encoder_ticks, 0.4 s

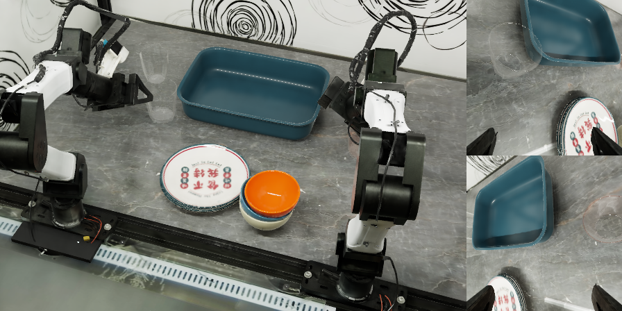R joints 9 67 48 -29 -20 29, 310 -197 184, 57 43 -70, -3 -84 -55, 89. L joints 13 52 32 -34 36 -2, 250 258 149, 60 -46 -66, -14 -87 48, 89. Camera -765 -302 1089, 68 22 -70, 31 -95 0
2148,2811,2598,1714,1817,2380,89,2191,2641,2418,1666,2458,2029,89

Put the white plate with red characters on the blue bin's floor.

2238,2877,2664,1684,1719,2498,89,2252,2710,2480,1425,2573,2180,89
